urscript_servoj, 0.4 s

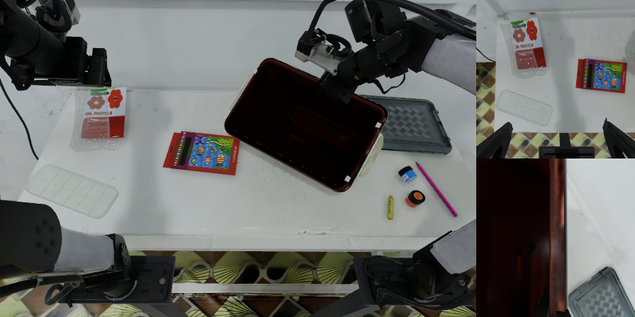R joints 27 91 85 -50 -4 -32, 359 -110 229, 47 33 -82, 81 -53 26, 3. L joints 12 76 99 -86 6 12, 267 350 320, 48 0 -88, -2 -100 -1, 92. Camera -130 75 654, 58 -1 -82, 0 -100 2
servoj([0.4747, 1.5829, 1.4873, -0.8725, -0.0735, -0.5663]) # right
rq_move(247) # right
servoj([0.2012, 1.3252, 1.7282, -1.4938, 0.1054, 0.2023]) # left
rq_move(0) # left

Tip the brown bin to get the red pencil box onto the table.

servoj([0.2585, 1.7437, 1.3497, -0.8249, -0.3952, -0.6101]) # right
rq_move(255) # right
